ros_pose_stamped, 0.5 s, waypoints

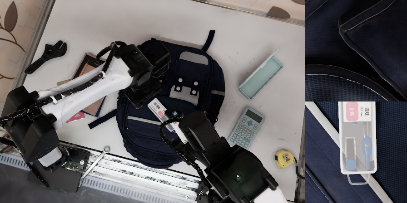R 178 -86 173, 21 29 -93, 81 -59 0, 59. L 267 52 88, -18 -17 -97, 81 -58 -5, 53. Camera 154 1 749, 16 4 -99, 24 -97 0
right_pose: {position: {x: 0.1775, y: -0.0862, z: 0.1733}, orientation: {x: -0.876, y: -0.446, z: -0.165, w: 0.083}}
right_gripper: {position: 0.0595}
left_pose: {position: {x: 0.2669, y: 0.0520, z: 0.0879}, orientation: {x: 0.881, y: 0.457, z: -0.120, w: 0.036}}
left_gripper: {position: 0.0532}

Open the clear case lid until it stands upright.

right_pose: {position: {x: 0.1775, y: -0.0861, z: 0.1733}, orientation: {x: -0.876, y: -0.445, z: -0.165, w: 0.083}}
right_gripper: {position: 0.0600}
left_pose: {position: {x: 0.2742, y: 0.1011, z: 0.1315}, orientation: {x: 0.944, y: 0.321, z: -0.040, w: 0.061}}
left_gripper: {position: 0.0537}
